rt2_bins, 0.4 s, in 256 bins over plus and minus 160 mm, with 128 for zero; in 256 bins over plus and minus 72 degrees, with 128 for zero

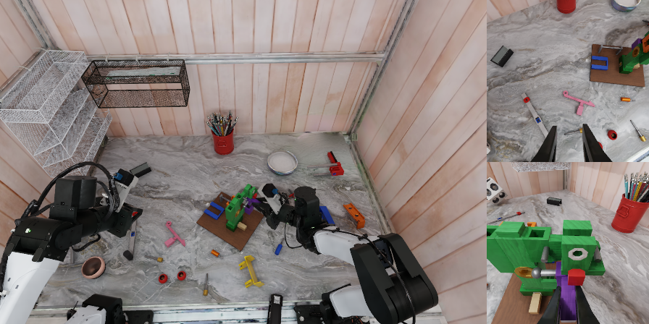R 312 -107 122, 54 78 -32, 83 -56 3, 13. L 230 231 241, 60 -31 -74, -46 -89 0, 24. Camera -115 -55 858, 63 -1 -77, -3 -100 -1

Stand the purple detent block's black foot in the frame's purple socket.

0 127 127 121 127 130 128 255 128 128 128 128 128 128 199
